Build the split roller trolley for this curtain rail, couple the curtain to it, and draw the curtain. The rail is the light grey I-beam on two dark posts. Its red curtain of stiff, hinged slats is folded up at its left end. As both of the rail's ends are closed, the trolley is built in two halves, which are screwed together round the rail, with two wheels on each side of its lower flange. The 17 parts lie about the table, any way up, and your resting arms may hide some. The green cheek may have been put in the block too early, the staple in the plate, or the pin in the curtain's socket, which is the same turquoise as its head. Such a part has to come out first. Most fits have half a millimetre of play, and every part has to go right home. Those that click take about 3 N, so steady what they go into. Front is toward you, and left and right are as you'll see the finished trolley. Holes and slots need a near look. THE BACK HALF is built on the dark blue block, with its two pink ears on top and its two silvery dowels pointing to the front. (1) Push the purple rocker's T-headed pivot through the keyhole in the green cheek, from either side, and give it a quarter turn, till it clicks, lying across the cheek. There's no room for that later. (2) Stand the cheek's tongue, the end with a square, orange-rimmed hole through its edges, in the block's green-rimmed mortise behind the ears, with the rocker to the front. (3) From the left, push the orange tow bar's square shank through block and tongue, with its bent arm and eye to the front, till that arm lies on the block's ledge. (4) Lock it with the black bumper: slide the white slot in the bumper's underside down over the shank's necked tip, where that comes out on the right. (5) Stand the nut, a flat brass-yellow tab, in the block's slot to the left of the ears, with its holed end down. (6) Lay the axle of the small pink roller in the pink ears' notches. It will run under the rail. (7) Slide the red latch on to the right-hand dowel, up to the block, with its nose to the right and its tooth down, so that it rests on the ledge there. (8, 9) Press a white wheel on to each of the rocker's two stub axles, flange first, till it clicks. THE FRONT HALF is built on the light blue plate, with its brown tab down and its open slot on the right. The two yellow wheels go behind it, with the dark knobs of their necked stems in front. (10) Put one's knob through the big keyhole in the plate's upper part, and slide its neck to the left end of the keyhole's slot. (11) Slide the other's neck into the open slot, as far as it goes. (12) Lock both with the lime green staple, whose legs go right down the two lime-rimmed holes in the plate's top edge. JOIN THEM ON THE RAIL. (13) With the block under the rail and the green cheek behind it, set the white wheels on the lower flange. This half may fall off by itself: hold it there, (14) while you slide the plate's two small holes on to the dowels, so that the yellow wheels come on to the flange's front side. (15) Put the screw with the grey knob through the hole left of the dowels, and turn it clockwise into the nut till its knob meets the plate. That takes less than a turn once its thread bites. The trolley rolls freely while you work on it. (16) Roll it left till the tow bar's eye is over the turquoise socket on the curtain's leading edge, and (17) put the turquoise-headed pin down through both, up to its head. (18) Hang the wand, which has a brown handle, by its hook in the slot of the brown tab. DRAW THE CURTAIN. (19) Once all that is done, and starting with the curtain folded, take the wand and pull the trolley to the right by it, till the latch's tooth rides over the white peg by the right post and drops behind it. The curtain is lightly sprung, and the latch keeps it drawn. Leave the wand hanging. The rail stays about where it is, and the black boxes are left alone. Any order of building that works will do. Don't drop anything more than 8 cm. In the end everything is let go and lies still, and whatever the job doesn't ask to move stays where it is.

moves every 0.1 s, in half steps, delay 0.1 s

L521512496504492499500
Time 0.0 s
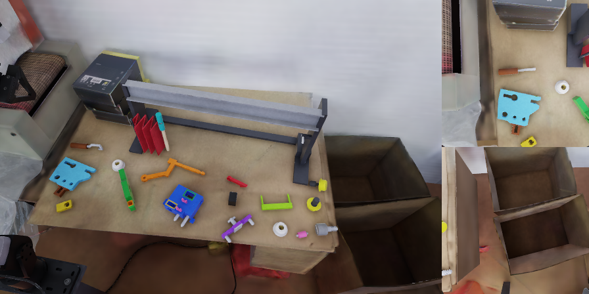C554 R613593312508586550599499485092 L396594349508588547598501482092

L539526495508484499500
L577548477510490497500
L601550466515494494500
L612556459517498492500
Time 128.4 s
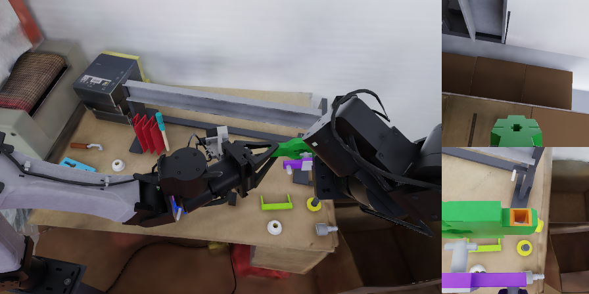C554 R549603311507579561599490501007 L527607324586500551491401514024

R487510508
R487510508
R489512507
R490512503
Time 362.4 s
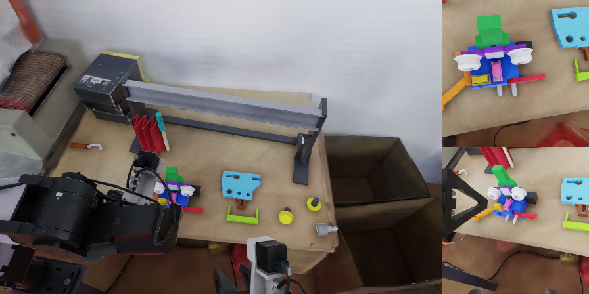C554 R503617272462551577591535522043 L469628303523580555596490475091

L501478504507496489500
L500486502505498493500
L500496502
hold
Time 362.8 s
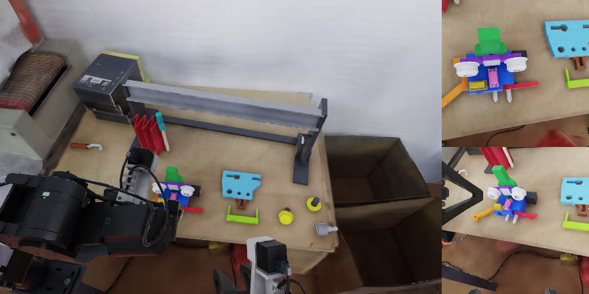C554 R503617272462551577591535522043 L470625303525578558596487476091

hold
R521514511496498487500
R542528521491496477500
R572542541489494472500
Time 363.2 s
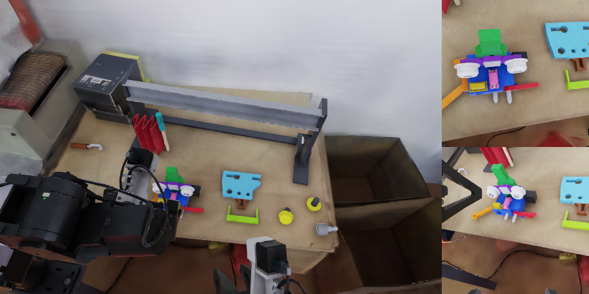C554 R505619273464554577593531521043 L470625303525577558596487476091

R596542558491494475500
R607536566494490481500
R601532567496488487500
R587534565497486492500
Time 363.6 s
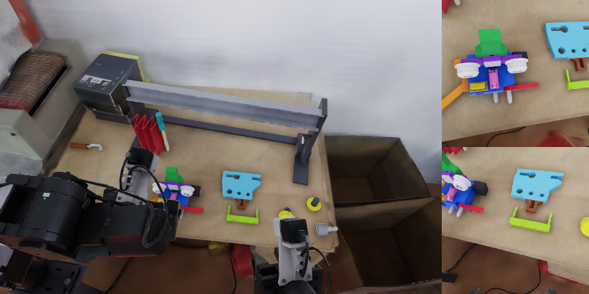C554 R528631286477564574597515517043 L470625303525577558596487476091

R576534568497484496500
R568532571499482496500
R563530574502482498500
R561530580506480497500
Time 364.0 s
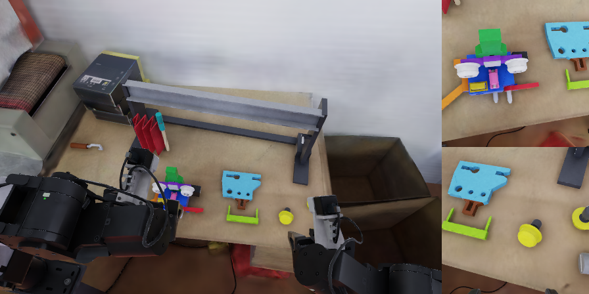C554 R548642298485569570599507514043 L470625303525577558596487476091

R560530588509480493500
R546522586509484493500
R530514582511486495500
R510512566510488499500
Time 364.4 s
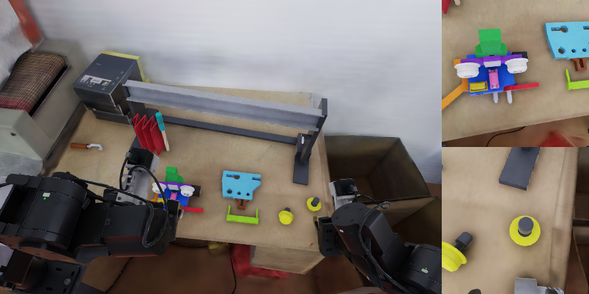C554 R562652309494573568599499511043 L470625303525577558596487476091

R504516551508492501500
R490500535509492505500
R480484530513492508500
R477474525515492510500
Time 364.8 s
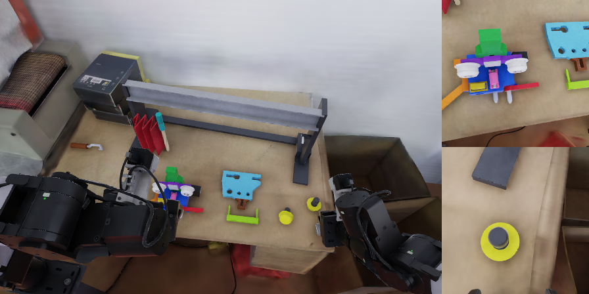C554 R564656311495575566599497512043 L470625303525577558596487476091

R479474522513492510500
R481478520511494507500
R484478518511494507500
R484480516511496507500
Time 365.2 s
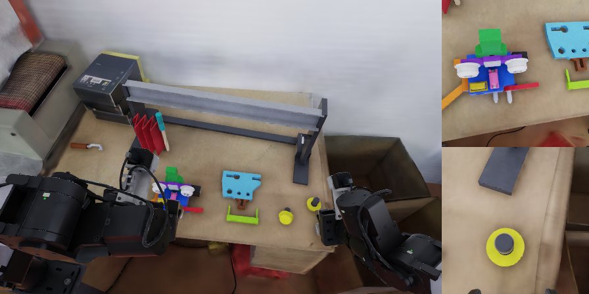C554 R563655312493574567599498513043 L470625303525577558596487476091

R488484513509496505500
R493488509505498505500
R498494504
hold
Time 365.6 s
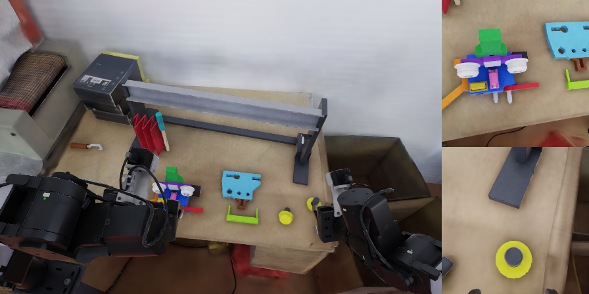C554 R562653314490571570599500515043 L470625303525577558596487476091

hold
hold
R493506523506500503500
R484514546509498505500
R486528551506498503500
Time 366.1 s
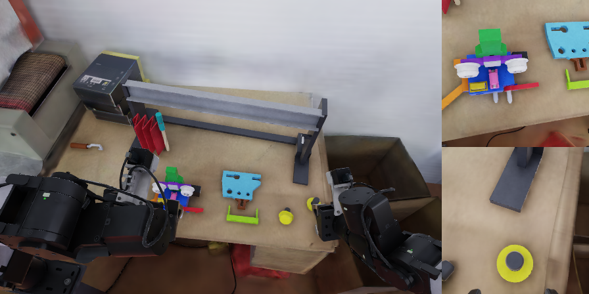C554 R561655318489570571599500514043 L470625303525578558596487476091

R491534541502498500500
R495526528500500500500
R498524518500500500500
R499516510
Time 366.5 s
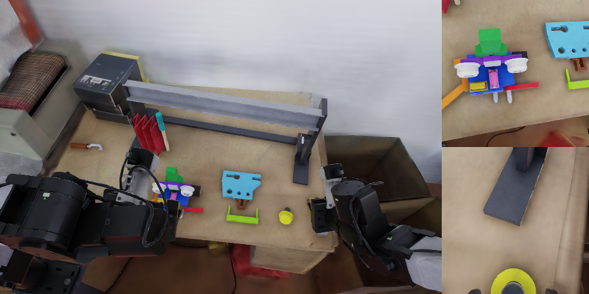C554 R561659321490570570599500514043 L470625303525578558596487476091

R499512506
R498508502
R500510500
R500512498
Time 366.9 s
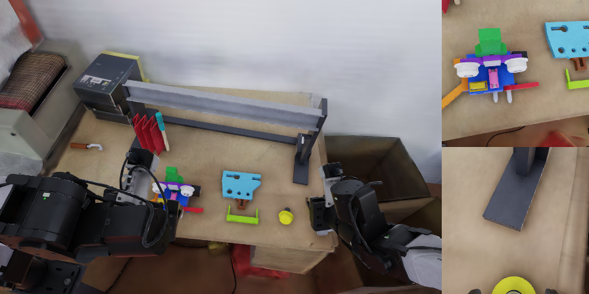C554 R560659322489569571599501514043 L470625303525578558596487476091

R500512498
R500510498
R500506498
hold
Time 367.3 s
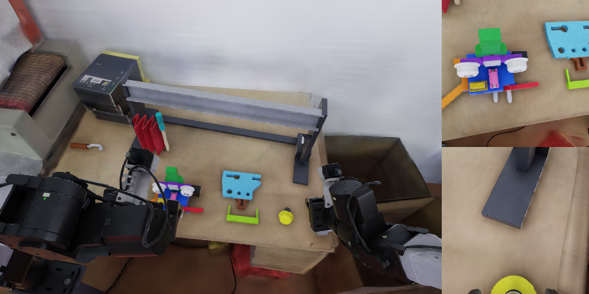C554 R561660322490570570599500514043 L470625303525578558596487476091

hold
R500502500498500498462
R500502500498500500462
R500500500500500500482
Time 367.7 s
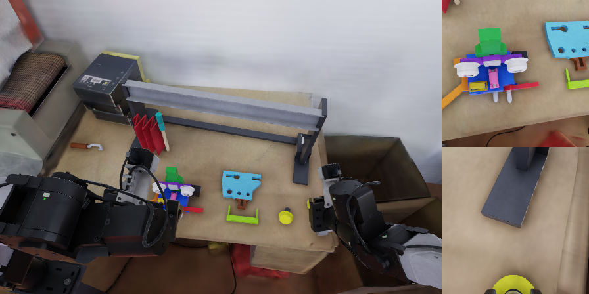C554 R561660322490570570599500514015 L470625303525578558596487476091

R500500500500500500491
R500500500500500500491
R500500500500500500491
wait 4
R503496494496500498490 L514488504514506484500
R505490489493500495490 L525476507528512469500
R502480482488498499490 L526460501544520457500
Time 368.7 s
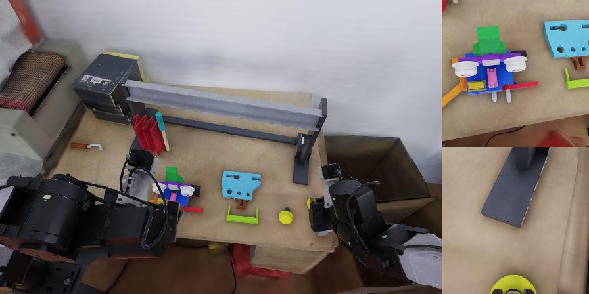C554 R561660322490571570599500514015 L470627302529576559595485472091

R501472474484496500490 L527436497553522446500
R485444472475496521490 L530424486558524441460
R473420474469498540490 L535418480556524436460
R449392472458504561490 L541414475554524434475
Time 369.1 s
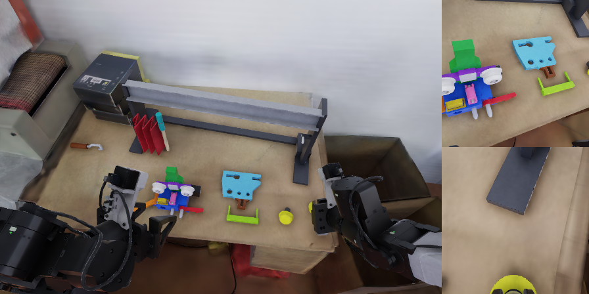C554 R560655319484576563598507516015 L471624298555552566583474451053

R429382455449506574490 L546408471551524432500
R398380443444504580490 L552398470549526427500
R383378439446502580490 L556388471548530423500
R366378439448500580490 L549386482542526423500
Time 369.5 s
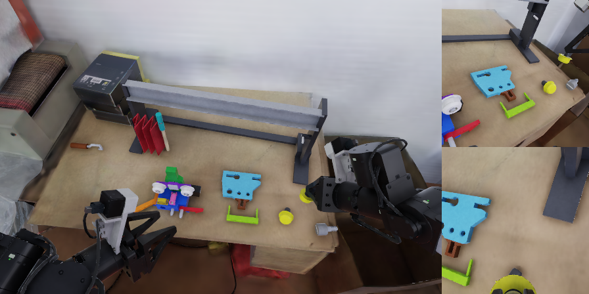C554 R547635318458576550590543510015 L476621293575522563566469432049

R354378440452498579490 L544392489540524424500
R344382444452496579490 L542422501529518441500
R341384448452494581490 L538440515520512454500
R342390454450496582490 L525442511513508463500
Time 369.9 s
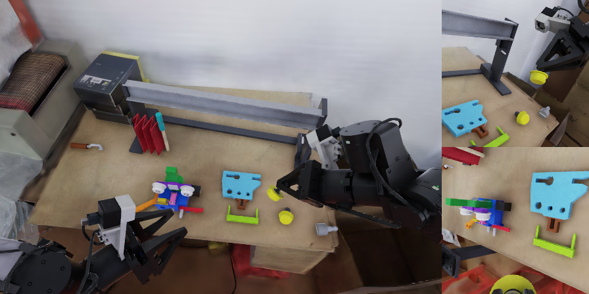C554 R525620310431565533569573501015 L483617294581500559556469423049

R346388459449496586490 L514442502506508470500
R370404472456498577490 L507452495503508478500
R395416483465498570490 L506470497502506486500
R425448491476498547490 L506478499503504490500
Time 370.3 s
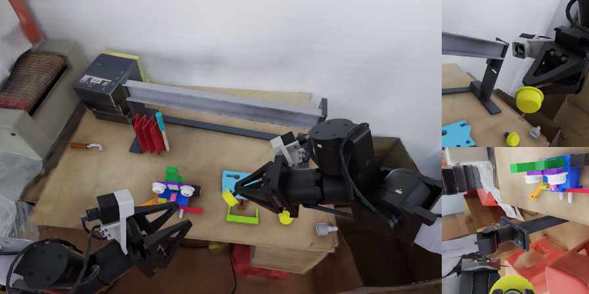C554 R505611306413544521541590482015 L484612294581491558552465422049

R441482489482496528490 L506482501503504492500
R461488489490496515490 L504486500503502494500
R477486491495498511490 L504492499
R489482493499498510490 L504496497
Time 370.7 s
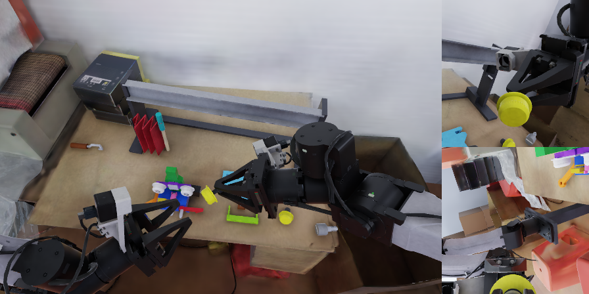C554 R498611305409538518533591476015 L484610294582488557549464421049

R491482495499498508490
R491486493499498506490
R493486493499498506490
R493488493499498506490
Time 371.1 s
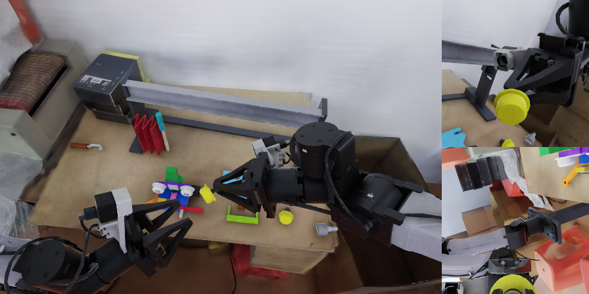C554 R498610305409536518532592476015 L484611294582488556549464421049

R495490495
R497494496
R499498496
hold
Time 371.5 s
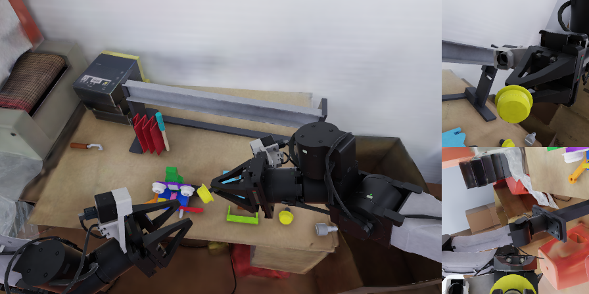C554 R497609305408534517530592476015 L484610294582488556549464421049

hold
hold
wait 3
L513500508500502502500
L529500514500504502500
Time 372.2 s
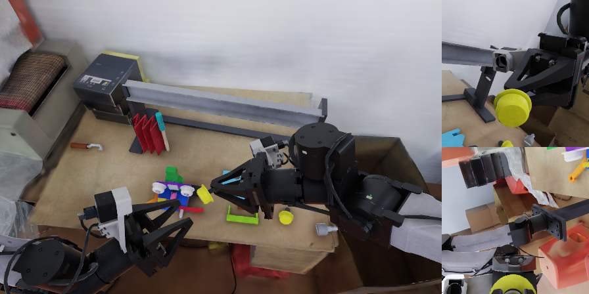C554 R497609305408535517530592476015 L485609294581487556549464421049

L540500521
L541504523500506504500
L536506521498506504500
L530504518498504504500
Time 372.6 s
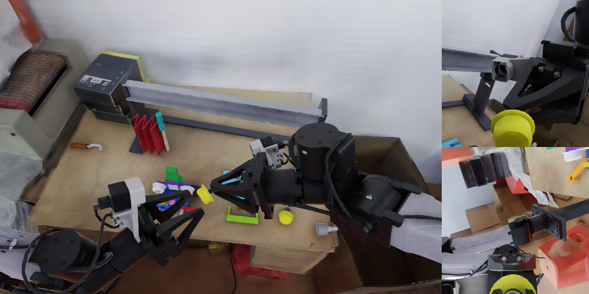C554 R497609305408535517530592476015 L490608299581487557550464421049

L523506513
L517508510
L511510505
L508512501
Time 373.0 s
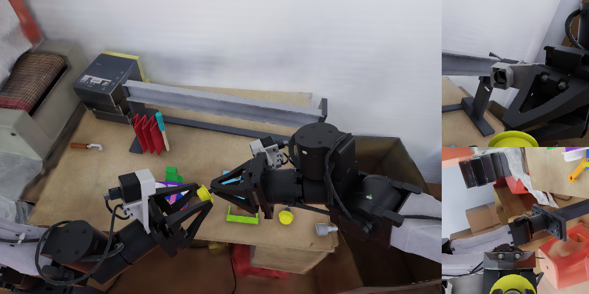C554 R497609305408535517530592476015 L493607301581487557549464421049

L506512501
L504510500
L504510500
L502510500
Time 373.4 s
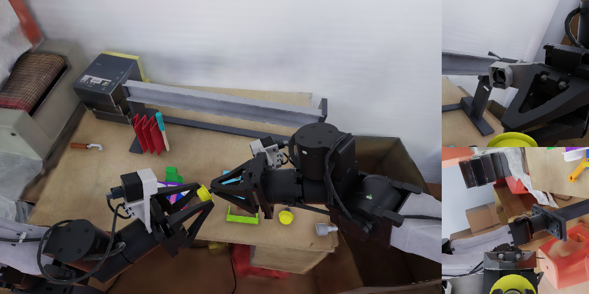C554 R497609305408535517530592476015 L493608301582488556549464421049

L502508500
L502506500
hold
hold
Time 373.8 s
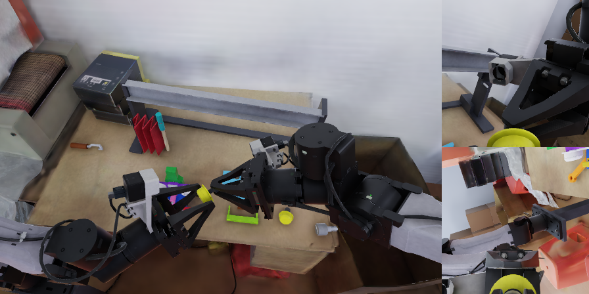C554 R497609305408535517530592476015 L494609301582489556549464420049

L500500500500498500468
L500500502500498500468
L500500502500498500483
L500498500500500500488
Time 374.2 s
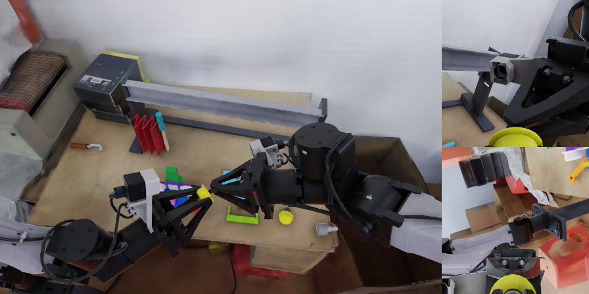C554 R497609304408534517530592476015 L494609301582489556549464421029

L500498500500500500488
L500498500500500500488
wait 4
R502498500500500500515
R502498500500500500515
R500500502500500500512
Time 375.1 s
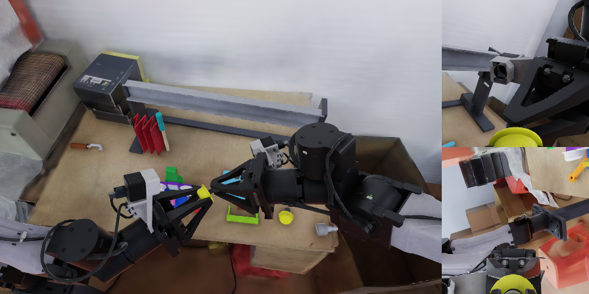C554 R497609304408534517530592476028 L494609301582490556550465421029

R500500502
L498496500
L498496500
R508502497 L498496500
R519502492498498498500 L498496500
R534498488 L498496500
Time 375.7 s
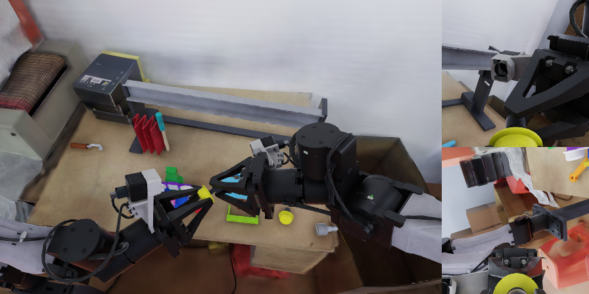C554 R498608304407534517530593476028 L494609301582490556550465421029

R542494485497496496500 L498496500
R554506485495496491500 L498496500
R557518483494496485500 L498496500
R579524465496492465540 L498496500
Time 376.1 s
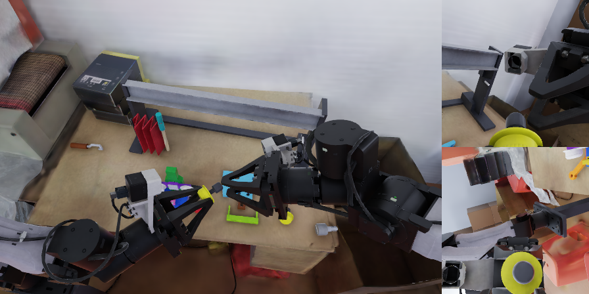C554 R506606302408536517532592477038 L494609301582490556550465421029

R601522450497490445540 L498496500
R609546451495486425540 L488520502496494518490
R610570457495486413524 L477544507491488539490
R590630489493488406514 L437570504489484557490
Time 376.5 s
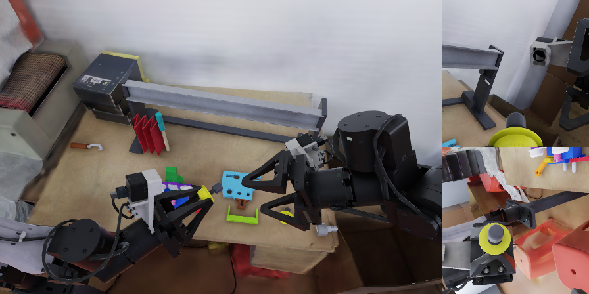C554 R517605297418555514553583482089 L493611301582495557552466422029

R572674517490492404500 L405588500488480567490
R547692544489494406500 L380612495489480571490
R531682556493494412500 L365638497493480576490
R516658564496492417500 L355658500494480578490
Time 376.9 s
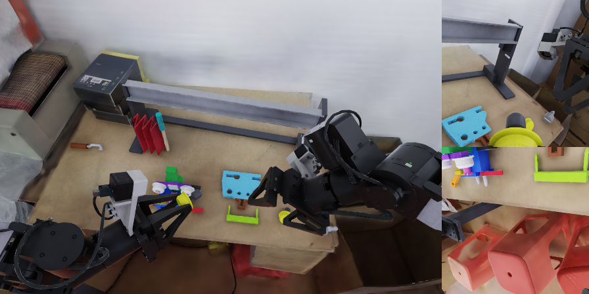C554 R523634302452588505585548481091 L478618298578520559562473426029

R512646570496492419500 L348658503496480578490
R502630581494490417500 L356638506501482575490
R497622586492488414500 L366620512505482571490
R490592583493490429500 L396590513510486552490
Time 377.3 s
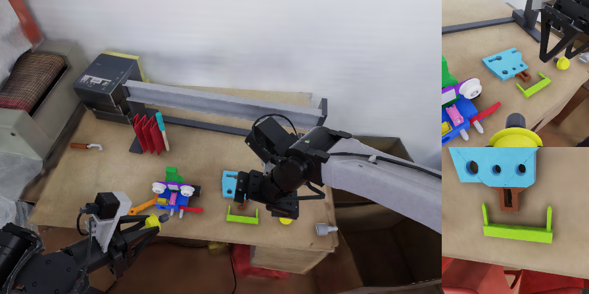C554 R517651316479598502596521485091 L464633294569542559569486429029

R491568569493492443500 L424560513512490534490
R502540549493498461500 L447530518512492518490
R506526537495500475500 L459520521513492512490
R523526509493500477500 L467516522515492510490
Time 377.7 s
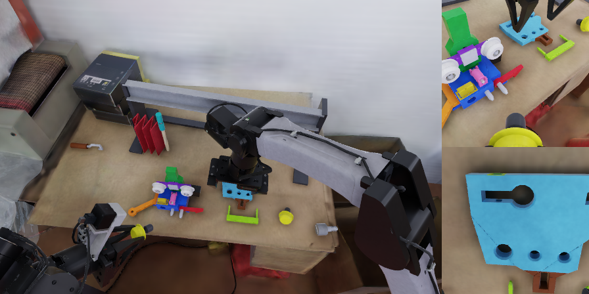C554 R507656330490599505599511487091 L458638294565549558570492429029

R533530494491500477500 L471514521515492512490
R538534487489500476500 L473514519515492512490
R538534489489500476500 L473512519515494512490
R535534490491502479500 L478512517513494510490
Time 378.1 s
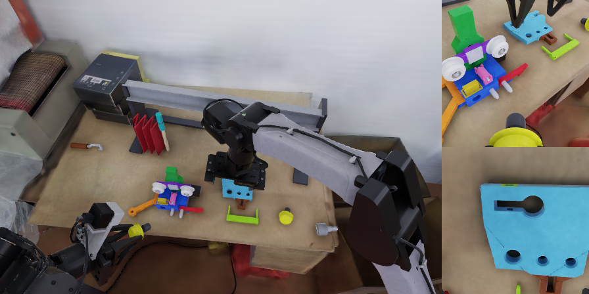C554 R508656330491600504599509488091 L456639295562549561571496430029

R533534492491502479500 L484508512511496507490
R530530490492500481500 L491502507506498503490
R523518493494500487500 L498500504
R515504496497500494500
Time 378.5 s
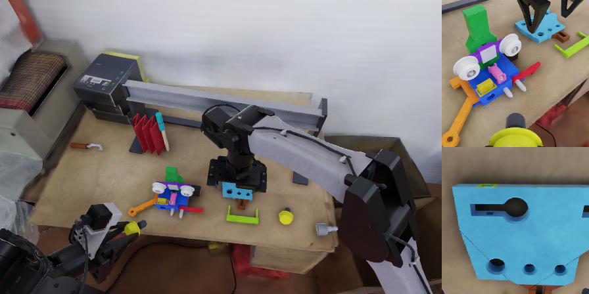C554 R511661329499600500599501488091 L454640296560548564572500431029

R506496499
hold
hold
hold
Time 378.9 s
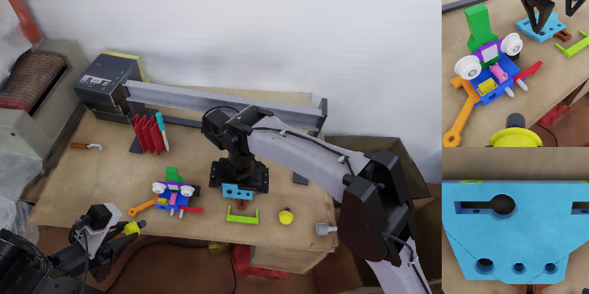C554 R512661328500600500599500488091 L454640296560548564572500431029

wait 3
R496508503
R493518507504502502500
R495526507
R497536506
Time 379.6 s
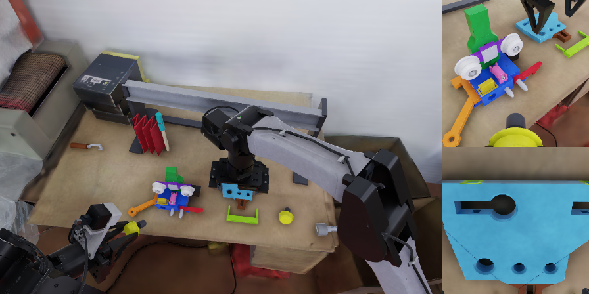C554 R511661329500600500599500488091 L454640296561548563572500431029

R502540502
R502538502500502500500
R499528506
R499524506
